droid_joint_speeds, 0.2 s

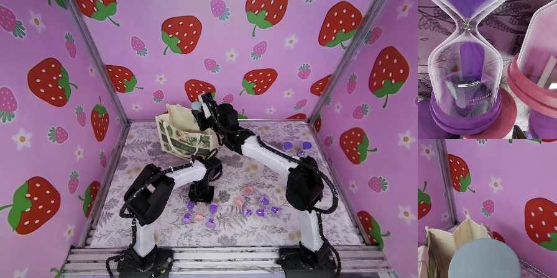R joints 40 120 105 8 -1 0, 495 109 328, 76 64 -11, 64 -77 0, 35. L joints -41 109 71 -61 6 -34, 214 97 36, -18 3 -98, -12 -99 -1, 42. Camera -117 67 880, 64 -1 -77, -1 -100 0

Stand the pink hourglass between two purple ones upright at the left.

[0.00, 0.00, -0.01, 0.00, 0.00, 0.00, 1.00, 0.00, 0.06, -0.09, 0.14, 0.00, 0.00, 0.56]
